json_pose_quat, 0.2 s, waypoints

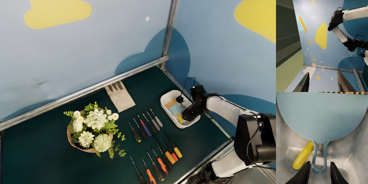R 294 -426 34, 15 3 -99, 14 -99 -1, 37. L 167 61 395, -6 -97 24, 3 -24 -97, 46. Camera 155 2 762, 50 -29 -82, -50 -87 1
{"right": {"position": [0.294, -0.426, 0.034], "rotation": [0.009, -0.995, -0.069, -0.074], "gripper": 0.037}, "left": {"position": [0.167, 0.061, 0.395], "rotation": [0.009, -0.034, -0.616, 0.787], "gripper": 0.046}}

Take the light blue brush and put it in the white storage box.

{"right": {"position": [0.294, -0.426, 0.062], "rotation": [0.009, -0.995, -0.071, -0.075]}}
